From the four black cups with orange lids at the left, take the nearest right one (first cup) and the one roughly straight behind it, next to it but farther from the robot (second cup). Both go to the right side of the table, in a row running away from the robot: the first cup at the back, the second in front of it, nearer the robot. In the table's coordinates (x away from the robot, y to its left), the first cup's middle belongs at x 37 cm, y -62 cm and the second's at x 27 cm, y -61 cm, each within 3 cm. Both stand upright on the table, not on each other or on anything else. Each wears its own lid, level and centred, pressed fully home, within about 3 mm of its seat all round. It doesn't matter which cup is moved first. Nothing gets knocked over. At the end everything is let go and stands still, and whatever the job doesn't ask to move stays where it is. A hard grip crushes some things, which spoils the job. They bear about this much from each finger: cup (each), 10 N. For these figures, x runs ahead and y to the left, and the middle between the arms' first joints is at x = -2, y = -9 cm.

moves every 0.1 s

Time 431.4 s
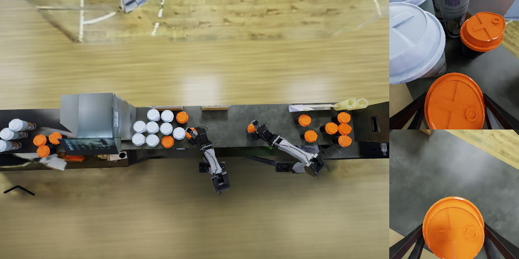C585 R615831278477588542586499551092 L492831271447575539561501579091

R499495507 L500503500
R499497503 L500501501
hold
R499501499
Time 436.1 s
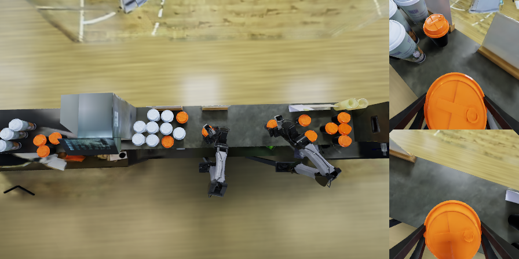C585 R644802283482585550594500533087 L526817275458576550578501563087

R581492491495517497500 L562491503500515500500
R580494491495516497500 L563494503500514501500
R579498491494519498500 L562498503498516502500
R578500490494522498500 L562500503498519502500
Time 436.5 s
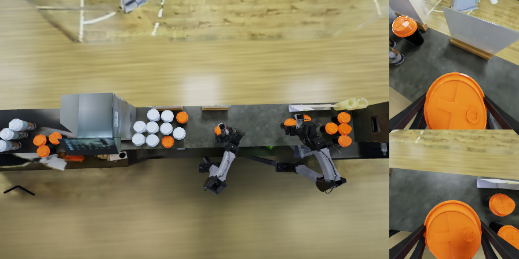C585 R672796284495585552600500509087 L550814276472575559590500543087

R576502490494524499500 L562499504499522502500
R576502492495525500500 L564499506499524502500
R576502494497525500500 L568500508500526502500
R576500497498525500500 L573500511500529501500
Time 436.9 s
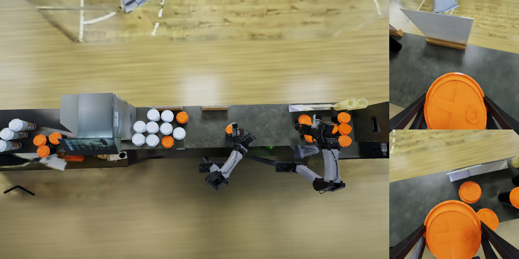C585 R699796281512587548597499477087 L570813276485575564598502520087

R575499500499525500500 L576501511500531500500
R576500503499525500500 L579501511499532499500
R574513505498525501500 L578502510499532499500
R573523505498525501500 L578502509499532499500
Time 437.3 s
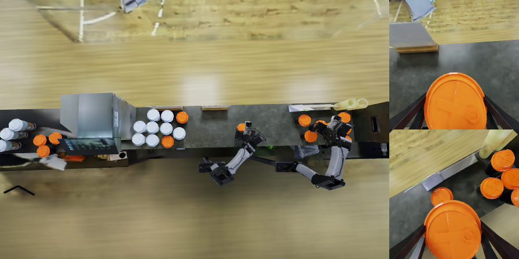C585 R724797280525588541586499450087 L591813279503576565600503491087

R561535507500519500500 L572507508500531498500
R553542510502514499500 L568511507500530498500
R537550510503508499500 L558520505500524498500
R525559508501504500500 L552525505500519498500
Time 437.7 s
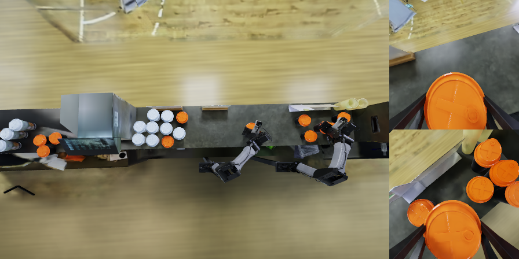C585 R739809280531588536578499437087 L608818280518577562595503469087

R515556508 L541529504500514497500
R510551509 L533529505501509497500
R508542509503499499500 L524526505501507496500
R507537509503499498500 L518527503501506497500
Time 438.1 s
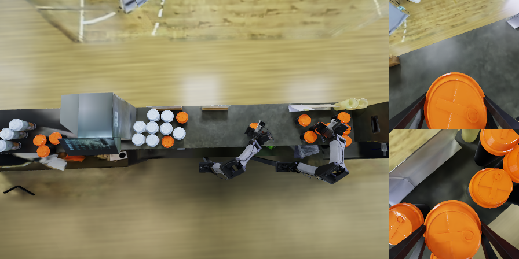C585 R740823280530588536578499437087 L615824281522576561593502463087

R506530507 L512526501500505498500
R505526506 L509526499499505499500
R504520504 L508521498499504499500
R503516503 L507517498499504500500
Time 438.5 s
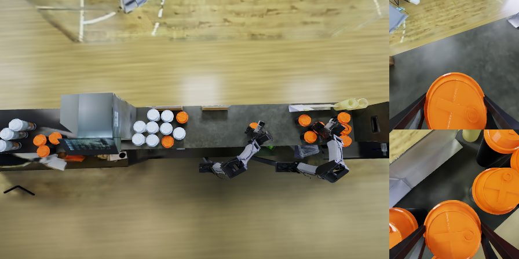C585 R741827282532587538578499437087 L616828282523575562593502463087

R502514501 L507515498499504500500
R501515500 L506515498498504500500
R501515499 L505515498498504500500
R500516498 L505515498498504501500
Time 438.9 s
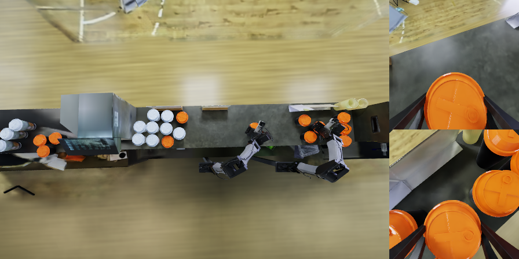C585 R742827282532586538578499437087 L617829282524575561592501462087

R500513497 L503514498498504501500
R500508498 L502508498499503501500
R501502500 L501503499
hold
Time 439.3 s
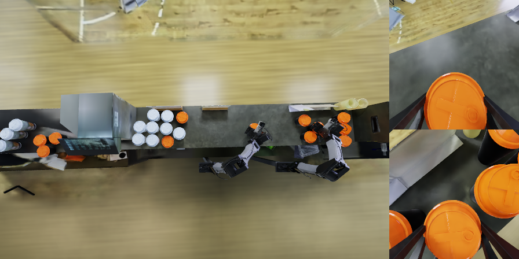C585 R742830282532587538578499437087 L618831281526576560591501459087

hold
hold
hold
R500501499499501501505 L499500500500500500505
R500501499500501501505 L499500500500500500505
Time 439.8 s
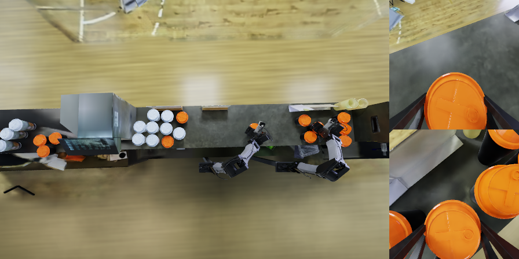C585 R742830282532587538578499437090 L618831281526576560591501459089

hold
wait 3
R498493498 L498493496
R496488496 L497486492
R493476492 L493474486
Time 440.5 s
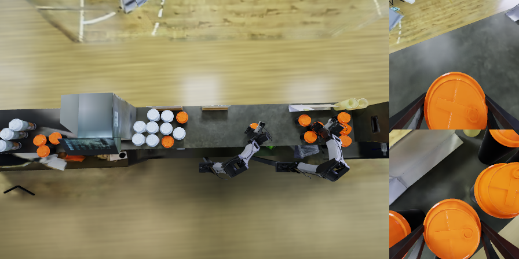C585 R742830281531588537578499437091 L618831280526576559591502459091

R491464489 L490462479
R485448487 L482447473
R480437486 L474441470
R461440485501493499500 L459442472499495501500
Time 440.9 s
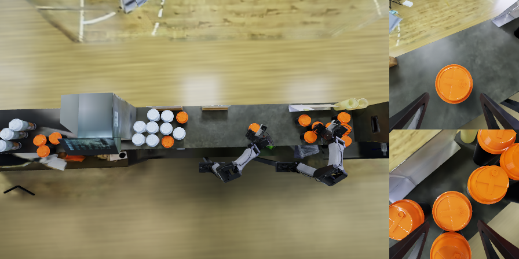C585 R739821278531587537577500436091 L616820274529575559589500455091

R441448484499485500500 L447446475498494502500
R423468485498476500500 L436455482497492503500
R416482487497471500500 L429463486496492504500
R414492488497468500500 L428473491495492505500
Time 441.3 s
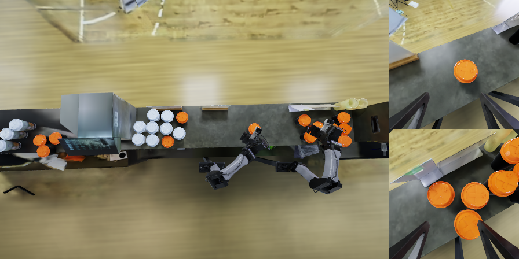C585 R715807277521586547591500458091 L598802269527575561592499461091

R413502487496467500500 L432482490494494505500
R415504487496467500500 L442488489493497505500
R416502488498467499500 L448491488493499505500
R418500489499467499500 L457493488494500505500
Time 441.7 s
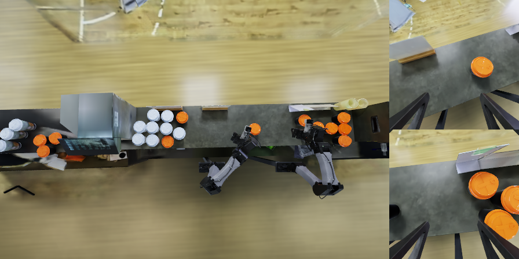C585 R686808276502587549600500496091 L581796269521577560595500467091

R419501490500468499500 L464492487495501504500
R422502491500469499500 L473492488496501502500
R422504495500469499500 L478491490497501501500
R425504500501477500500 L486492492
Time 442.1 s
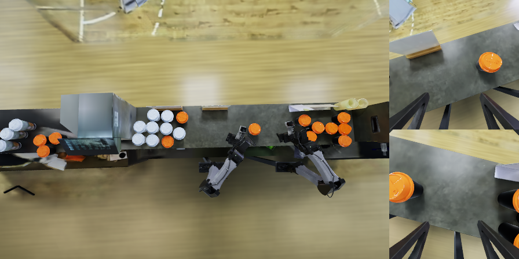C585 R660813272487590542595499531091 L573796268519580557595501468091

R427498505504483501500 L491492493
R432493508506489503500 L495491493
R438491510507494503500 L496491494
R448492511507497502500 L495490495
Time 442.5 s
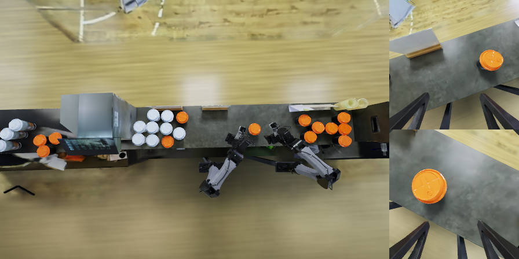C585 R638816270478590537588501548091 L572796267519581556594501467091

R454493512507498502500 L496490495
R462493512507499502500 L496490496
R467492511507500501500 L498492498
R474491510506500501500 L499495500
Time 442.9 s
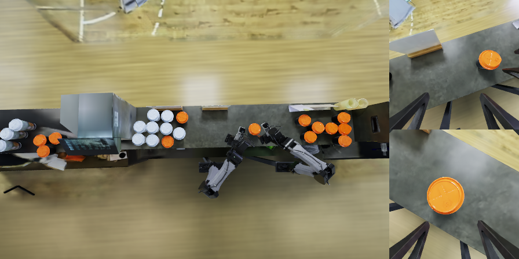C585 R626819271476590537585501552091 L571794266519580556594500467091

R478490509506500501500
R487489509506501501500
R491488508506502501500
R494488508506502501500
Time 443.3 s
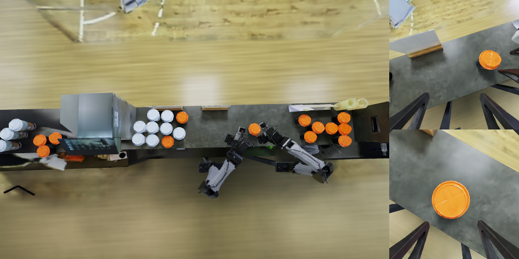C585 R623819271475589537585502552091 L571794266519580556594500467091

R494488508506502500500
R494488507505501500500
R495489507505501500500
R496491506504501500500
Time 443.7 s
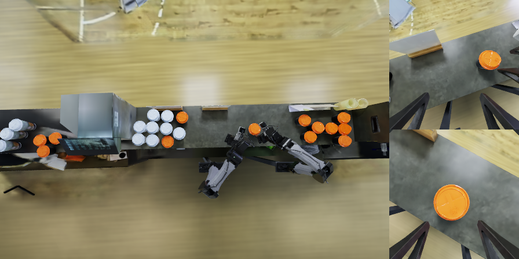C585 R622817272475588540585501552091 L571793266519580557594500467091

R499495503
R500498502
hold
hold
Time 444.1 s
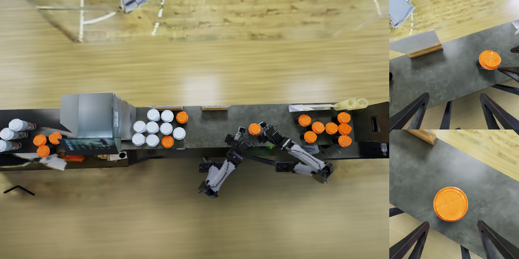C585 R622816273476587542586499551091 L571793266519580557594500467091

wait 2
R498505501
R496511502
R493520505
R491526506
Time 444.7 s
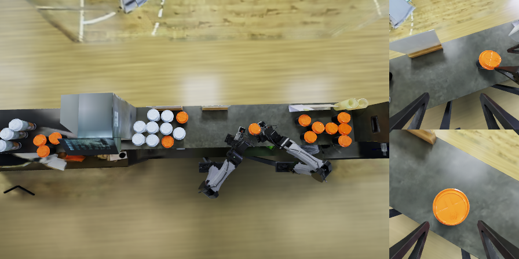C585 R620819275476587542586499551091 L571794266519580556594500467091

R493523504
R495523502
R497522502
R497523502
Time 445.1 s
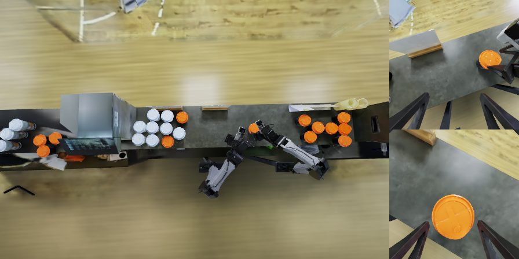C585 R617823277475587543586500551091 L571794266519580556594501467091

R500520499
R501518499
R501515500
R501516501
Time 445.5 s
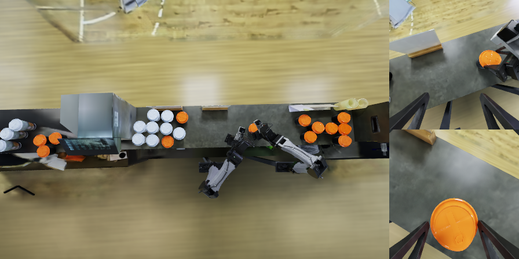C585 R616826279475587543586500551091 L571794266519580556594501467091

R501516501
R500513503
R500511504
R500508504
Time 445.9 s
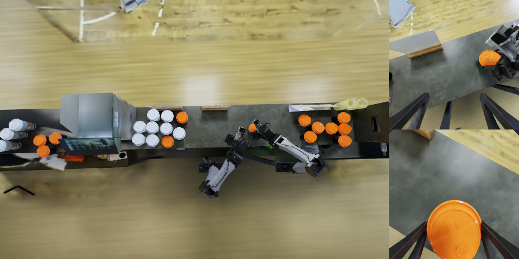C585 R615830279476588542586499551091 L571794266519580556594501467091

R500504503
R500501502
R501500502
R501500502
R501501502
hold
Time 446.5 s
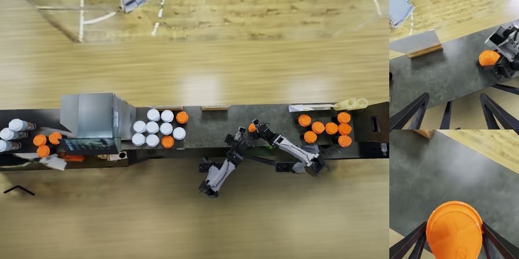C585 R615830279476588542586499551091 L571794266519580556594501467091

hold
hold
hold
R501502499500499500494
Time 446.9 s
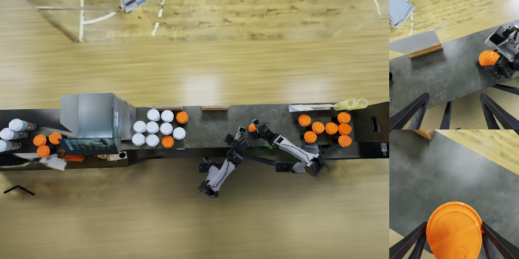C585 R615830280476587542586499551090 L571794266519580556594500467091

R501502499500500500494
R501502499
R502502498
R502502498
R502502498
R502496498
R503490499
R507479499
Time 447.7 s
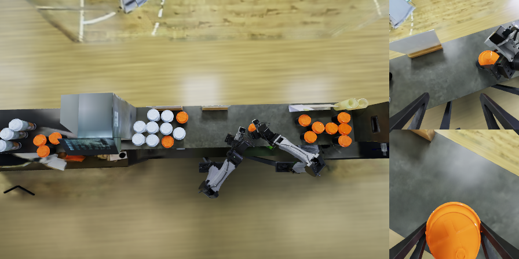C585 R615830280475587542586499551087 L571794266519580557594500467091

R510468500
R513460501
R514453501
R512455500
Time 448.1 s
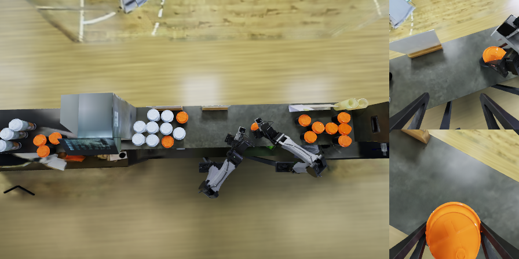C585 R619824282478588542587498550087 L571794266519580557594500467091

R511462498
R507472497
R504478496
R501480496
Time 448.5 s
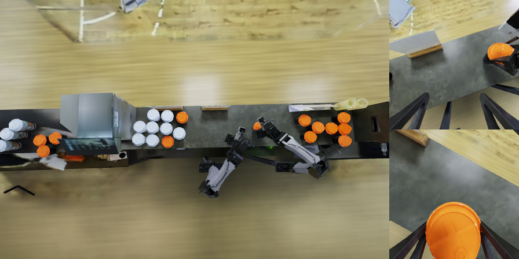C585 R622821282479588542587497550087 L571794266519580557594500467091

R499479497501498503500
R498479498501498503500
R499479498501499503500
R498481499502499503500
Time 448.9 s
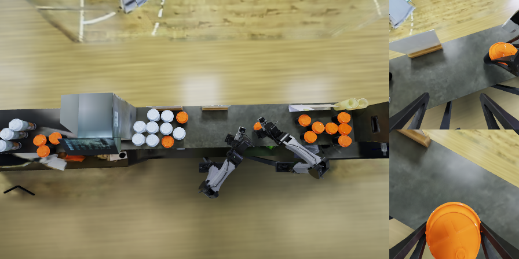C585 R621818281477588542586498551087 L571794266519580557594500467091

R499487499
R500496499
hold
R500503500
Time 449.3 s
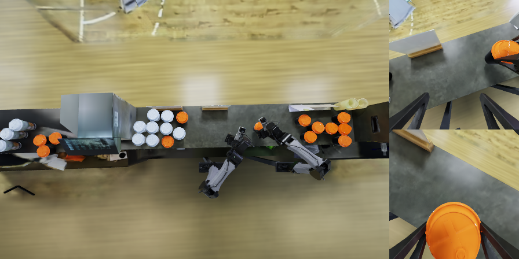C585 R621815281476587542586499551087 L571794266519580557594500467091

R500502500
R500502501
R500502501
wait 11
R507498500500502500500
R514495500500503500500
R528489499500506500500
R539483497500507500500
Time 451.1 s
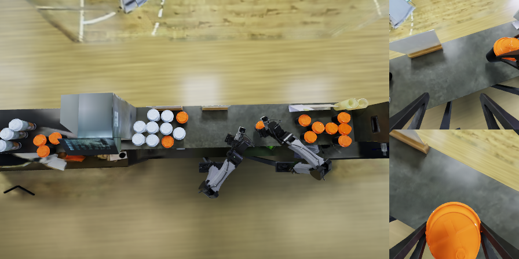C585 R626814283477587544588499548087 L571794266519580557594500467091

R554476493499510499500
R563475491498511499500
R573478491497512498500
R580482491496513497500
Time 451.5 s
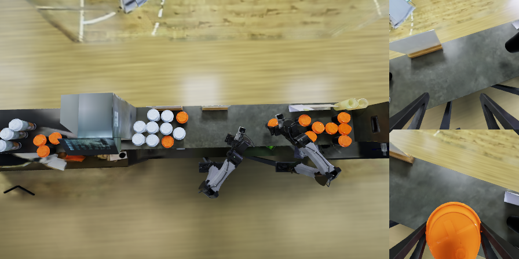C585 R646803286482585550594500534087 L571794266519580557594500467091

R582486492495513497500
R580488493495513498500
R577491496495514499500
R574490500495516499500
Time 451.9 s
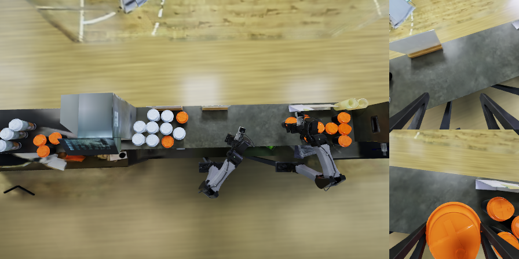C585 R675799288495587550599499512087 L571794266519580557594500467091

R572488507497517500500
R570486513499518500500
R570495518498518501500
R570503520496519501500
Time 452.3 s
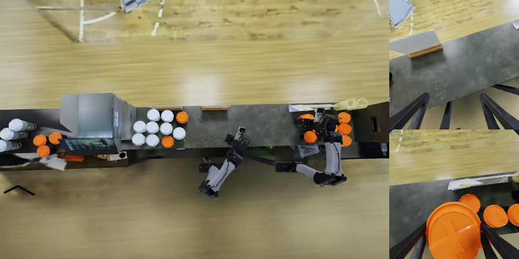C585 R702795293508586550599499487087 L571794266519580557594500467091

R570505522497519502500
R570503523498520501500
R569507524499520501500
R568513524499521501500
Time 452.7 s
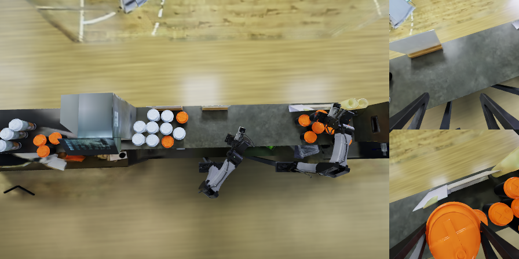C585 R723796300517587546595499468087 L571794266519580557594500467091

R559529521499518501500
R551540520500514500500
R536547515501509499500
R525551513502506499500
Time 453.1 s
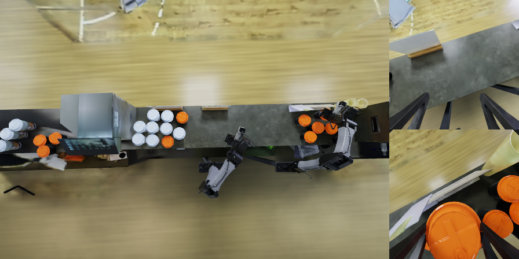C585 R741809306522588542589500454087 L571794266519580557594500467091

R514552507501503499500
R508551507
R505543506
R504536506
